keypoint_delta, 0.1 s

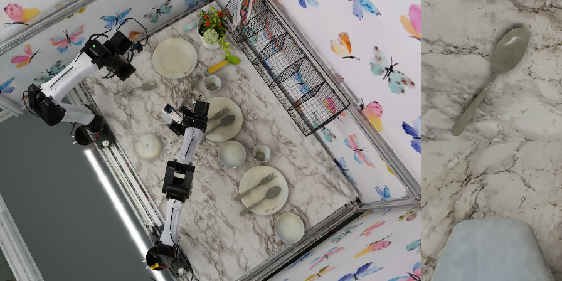R -164 1419 436, -66 65 37, 51 2 86, 70. L -327 1256 581, 17 97 17, 71 0 -70, 0. Camera 1445, 0 97 23, 100 0 0

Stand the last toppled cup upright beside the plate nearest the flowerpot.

R500468500503501505497500496 L500500500
